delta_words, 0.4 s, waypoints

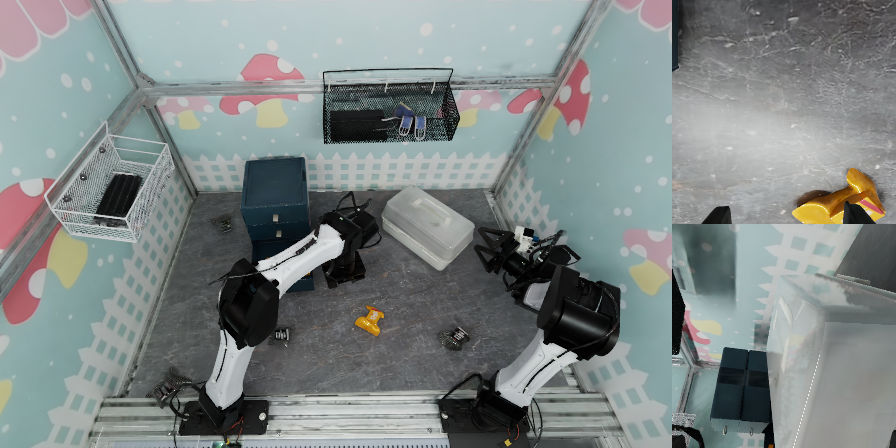R 414 740 534, -58 9 81, 21 98 4, 90. L 20 782 424, 2 100 4, 95 -3 30, 51. Camera 883, 0 78 63, 100 0 0

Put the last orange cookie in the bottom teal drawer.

R down 1 away 1 tipaway 0 L right 83 down 13 near 56 tipnear 2 cw 48 tipleft 2 close 1
